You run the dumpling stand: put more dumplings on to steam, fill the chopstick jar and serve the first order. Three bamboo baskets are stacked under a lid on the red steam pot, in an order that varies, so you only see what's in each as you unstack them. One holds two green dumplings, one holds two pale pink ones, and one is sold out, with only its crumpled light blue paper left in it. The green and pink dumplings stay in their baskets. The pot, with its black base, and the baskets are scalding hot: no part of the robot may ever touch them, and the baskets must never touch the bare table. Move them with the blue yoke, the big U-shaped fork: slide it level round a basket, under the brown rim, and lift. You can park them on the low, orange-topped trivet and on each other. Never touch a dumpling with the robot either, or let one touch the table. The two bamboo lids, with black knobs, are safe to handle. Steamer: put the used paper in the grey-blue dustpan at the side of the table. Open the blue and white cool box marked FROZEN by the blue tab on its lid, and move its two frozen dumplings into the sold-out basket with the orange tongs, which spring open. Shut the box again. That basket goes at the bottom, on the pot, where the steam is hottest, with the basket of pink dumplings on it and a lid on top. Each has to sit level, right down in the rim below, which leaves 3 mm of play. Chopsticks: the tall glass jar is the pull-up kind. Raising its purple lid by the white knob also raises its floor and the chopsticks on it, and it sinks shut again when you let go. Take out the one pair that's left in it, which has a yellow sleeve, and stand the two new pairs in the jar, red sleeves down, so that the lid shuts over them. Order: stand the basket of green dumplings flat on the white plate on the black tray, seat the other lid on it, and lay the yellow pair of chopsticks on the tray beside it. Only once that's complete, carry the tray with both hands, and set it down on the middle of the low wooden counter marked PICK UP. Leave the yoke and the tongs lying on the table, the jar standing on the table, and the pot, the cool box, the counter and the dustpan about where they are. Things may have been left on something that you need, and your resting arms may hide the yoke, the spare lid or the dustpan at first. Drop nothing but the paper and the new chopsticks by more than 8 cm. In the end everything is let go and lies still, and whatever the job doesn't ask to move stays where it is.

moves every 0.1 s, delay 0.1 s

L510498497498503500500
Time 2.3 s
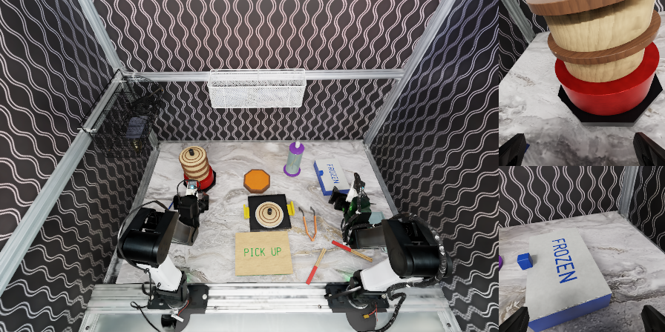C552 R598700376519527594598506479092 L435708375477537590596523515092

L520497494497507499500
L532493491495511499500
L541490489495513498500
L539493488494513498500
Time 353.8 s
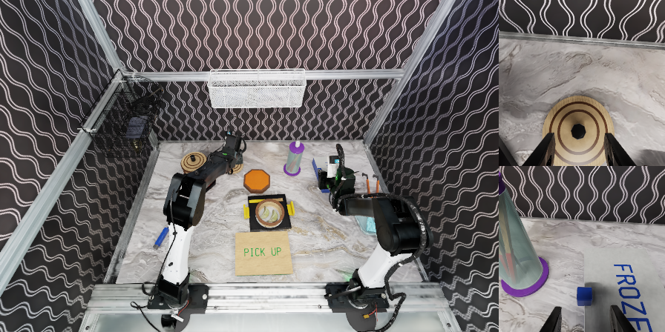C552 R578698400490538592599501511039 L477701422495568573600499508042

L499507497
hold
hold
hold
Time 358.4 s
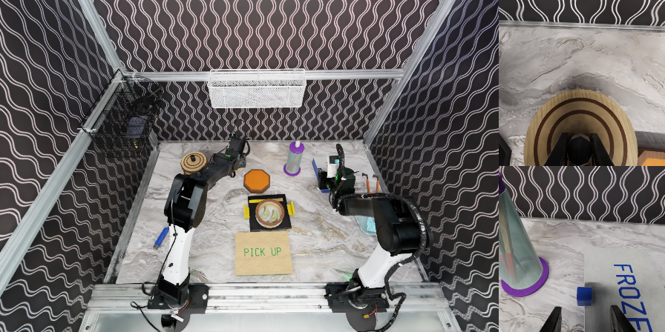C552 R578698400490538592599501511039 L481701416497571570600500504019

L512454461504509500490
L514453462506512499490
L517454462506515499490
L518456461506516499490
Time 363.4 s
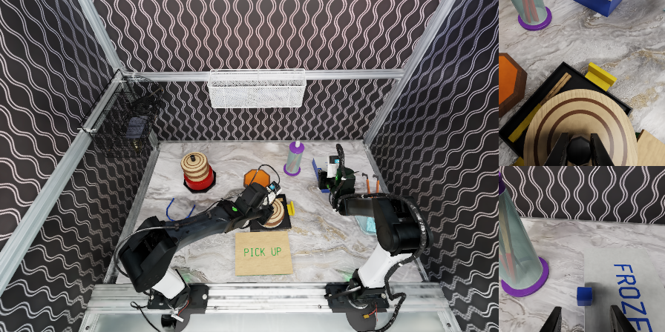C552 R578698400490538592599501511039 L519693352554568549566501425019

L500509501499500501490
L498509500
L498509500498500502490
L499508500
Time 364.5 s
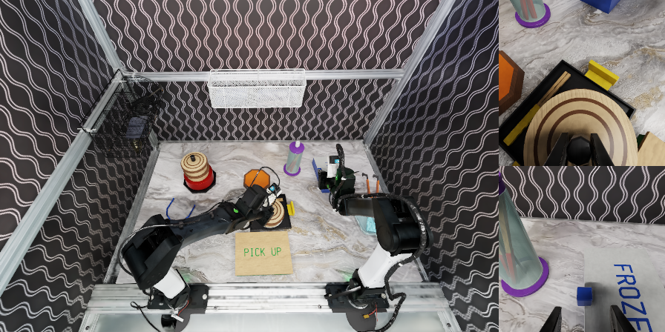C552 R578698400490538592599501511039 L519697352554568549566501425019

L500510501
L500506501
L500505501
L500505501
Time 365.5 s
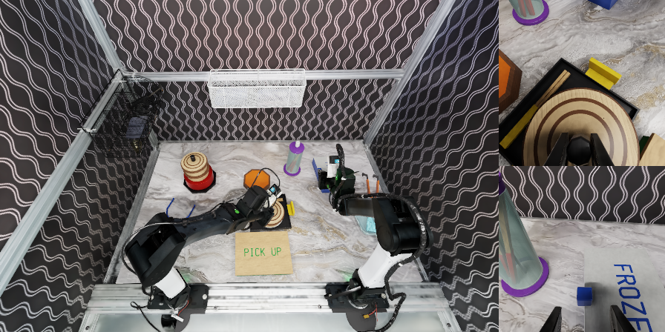C552 R578698400490538592599501511039 L519699352554569549565502424019

L503497510500500499490
L502499506
L501502503499499500490
L500502503
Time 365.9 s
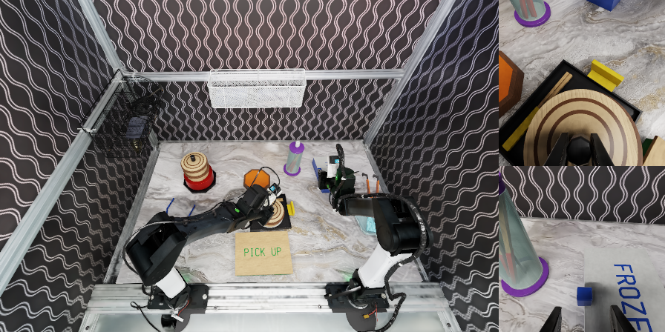C552 R578698400490538592599501511039 L519699353554569549565502424019

L500502503
L500502503
L500502503
L500502503
L500502503
L500502503
L500502503
L500502502
L499502501
L499502500
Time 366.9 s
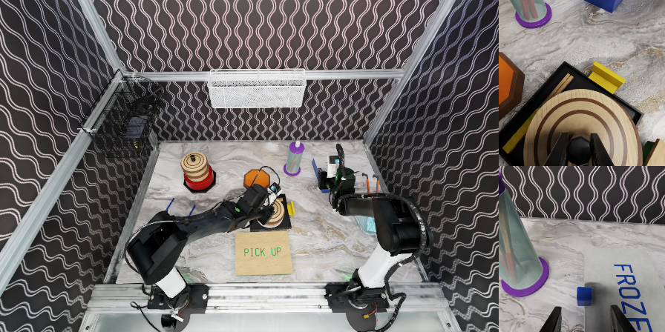C552 R578698400490538592599501511039 L519699354554568549566502425019

L499502499
L499502499
L499502499
L499502499
L499502499
L499502499
L499502499
L499502499
L499502499
L499502499
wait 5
L498501496
L498501493
L498501495
L499501496
L499501496499501500524
L499501496499501500524
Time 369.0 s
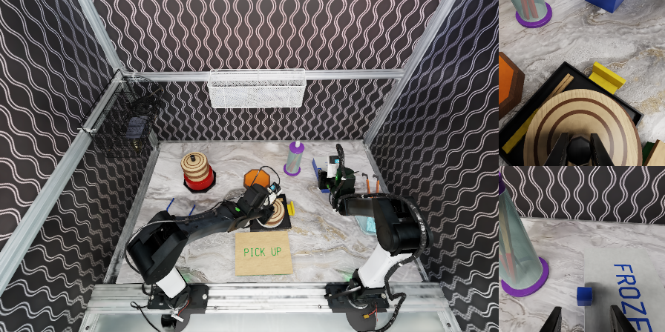C552 R578698400490538592599501511039 L519699354554568549566501425022

L500500497499501500517
L501497499
L503495500
L502495500
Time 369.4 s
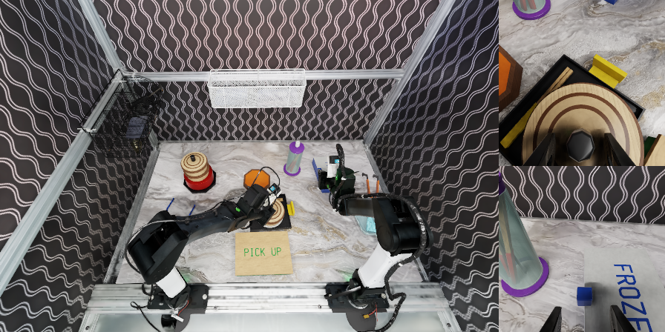C552 R578698400490538592599501511039 L519700353552571548566501425041

L500484498
L498474496
L494465493
L494456492502500497500
L495455494503500497500
L495460494502501497500
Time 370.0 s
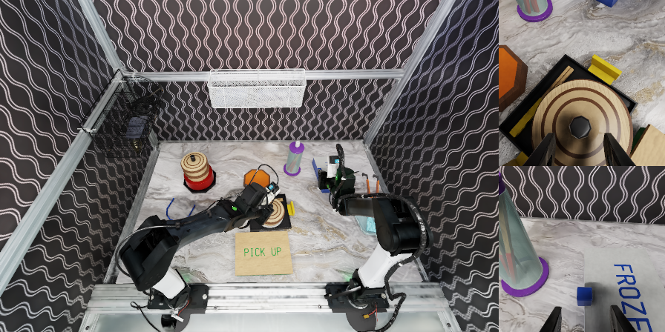C552 R578698400490538592599501511039 L516694351552571547566501425041

L497477496
L499489498
L501494500
L502494500
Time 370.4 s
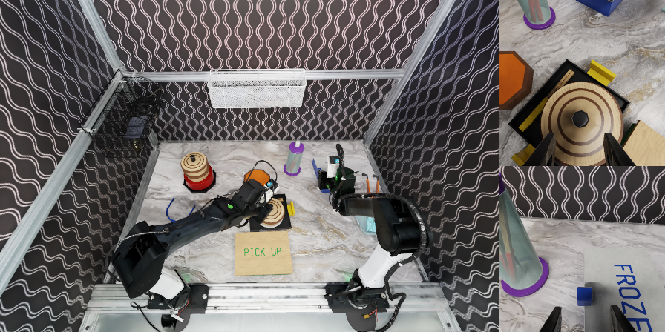C552 R578698400490538592599501511039 L515689350553570547566501425041

L502494500
L502493500
L502493500
L502494500
L502494500
L502494500
L502494501
L502494501
L501494501
L501494501
L501495501
L501497501
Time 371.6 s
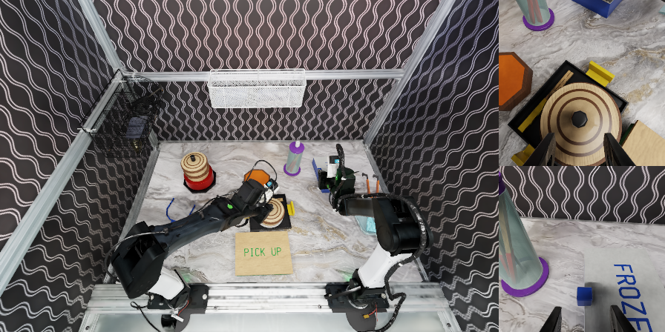C552 R578698400490538592599501511039 L516688350554570547566500425041

L501498501
hold
hold
R497501497499497498500 L496499502500503502500
R494501494498493497500 L491498503500506502500
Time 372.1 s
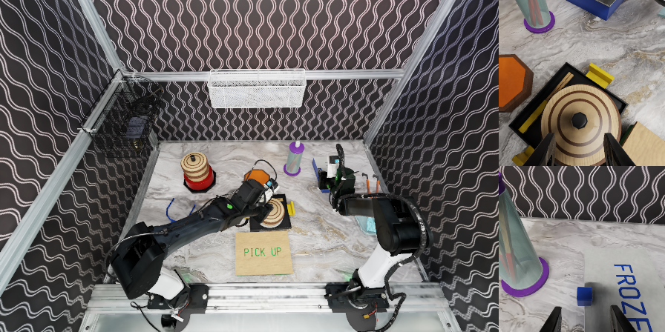C552 R578698400490538592599501511039 L516688350554569548566500425041

R489503489497487495500 L483498505499512504500
R485503483495482494500 L478499504498517505500
R483503478494478492500 L475503502498522507500
R481505475493475491500 L474509498497526507500
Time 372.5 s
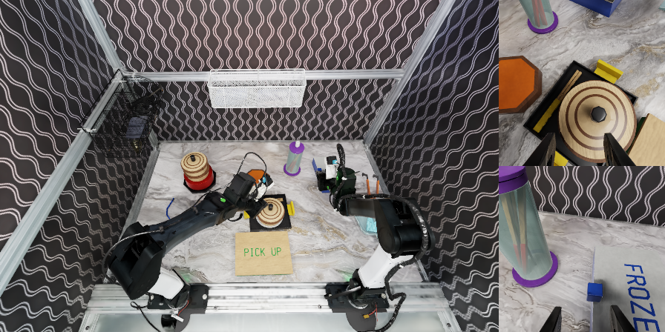C552 R575698398481541589598497522039 L510687354556570544560502420041

R479508474491473491500 L473516495496529508538
R478511472490472491500 L473523493495531508538
R477510472490472491500 L474533492493532509520
R477505474491471491500 L473542491492532509500
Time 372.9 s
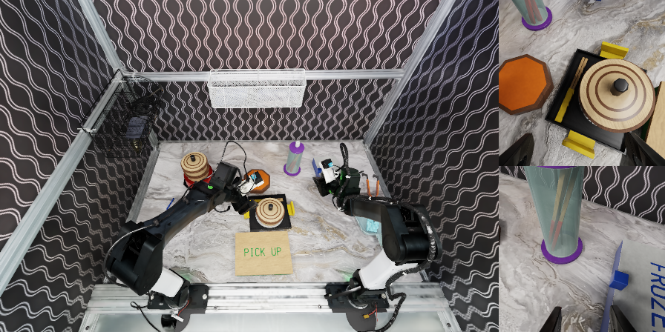C552 R570700392465549580589492544039 L499688358560573532541507409079

R477501475492471491500 L475546489492530508500
R478501474492471492500 L476547488492528507500
R478503471492471492540 L486543486493522504500
R478505469491471492540 L493539485493516502500
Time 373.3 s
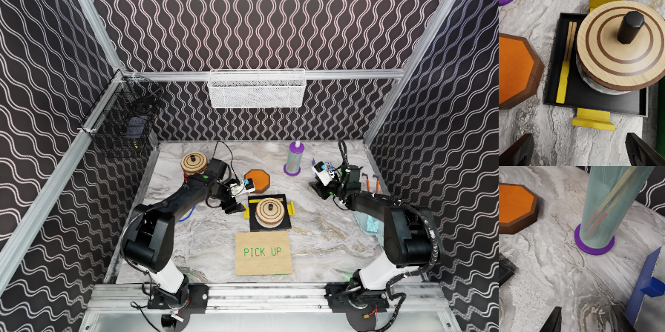C552 R564701386451557565574488566048 L490700360558580515517506402079

R477505468490471492521 L499526484494511500500
R477505467490471492500 L501519485493507499500
R477508465489471493500 L500516485492504499500
R476512462487470493500 L499516484491502500500
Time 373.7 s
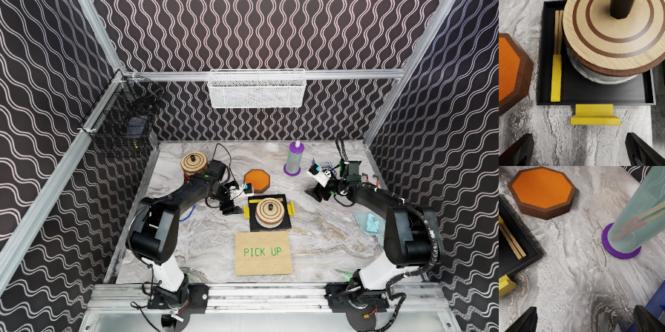C552 R560699381443565550554484583078 L489704360559580511507509401079

R476516460485471493500 L499516484491501500500
R477515460485471492500 L498517484490501500500
R477513459485471493500 L498515486491501500500
R479511459485471493500 L498510489493501501500
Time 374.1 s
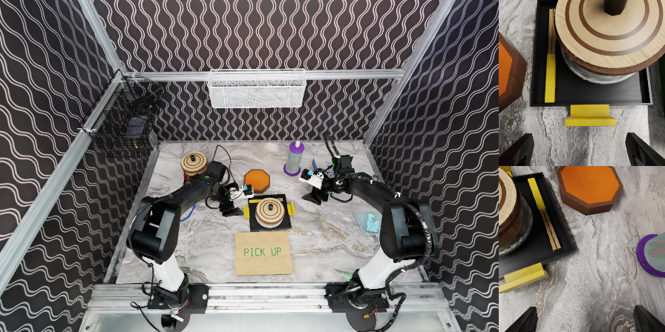C552 R553701375439573530529485595078 L490706359560580508506505400079

R486510465486479495500 L499504492496500501500
R488510465486481496500 L499501495
R490511466487483496500 L500500497
R490511470487484496500
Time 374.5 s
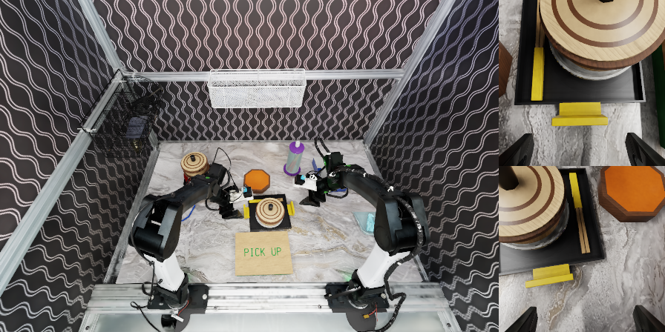C552 R549702369440579513507489599078 L489708357559581504506501400079

R493512474489489497500
R497513478490493497500 L501498501
R500515481490495498500 L501498501
R500517482490496498500 L500498501
